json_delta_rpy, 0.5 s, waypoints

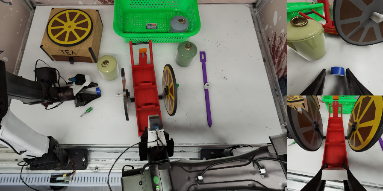R 90 -27 108, 78 11 -62, 12 -99 -3, 32. L 268 198 19, 27 -86 -43, -95 -31 2, 46. Camera -1 0 700, 34 0 -94, 0 -100 0

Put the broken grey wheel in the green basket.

{"right": {"rotation": {"roll": 0.1, "pitch": 0.0, "yaw": 0.0}, "grip": 0.00}, "left": {"position": {"x": -10.4, "y": 0.5, "z": 90.4}, "rotation": {"roll": 6.1, "pitch": 13.3, "yaw": 5.0}, "grip": 0.46}}
